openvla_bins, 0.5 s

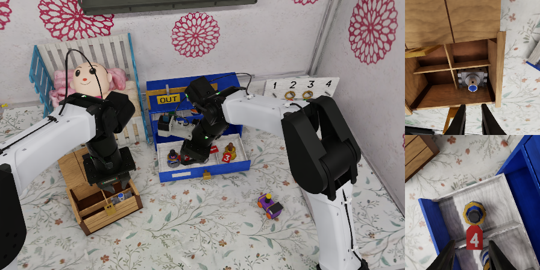R -44 53 855, -46 53 71, 18 -72 66, 43. L -202 121 747, 0 67 74, 91 -31 28, 21. Camera 745, 0 -66 -76

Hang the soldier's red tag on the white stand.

122 131 133 131 126 127 121 128 128 128 128 128 128 58
